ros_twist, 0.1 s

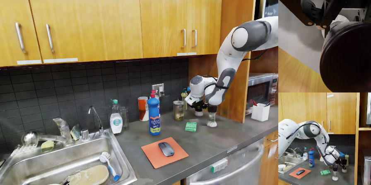R 727 -236 51, 39 -49 -78, 78 63 -1, 39. Camera -21 575 441, 90 -38 -21, -40 -91 -8

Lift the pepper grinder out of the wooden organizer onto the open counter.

twist: {linear: {x: -0.005, y: 0.009, z: 0.080}, angular: {x: 0.00, y: 0.00, z: 0.00}}
gripper: {position: 0.000}
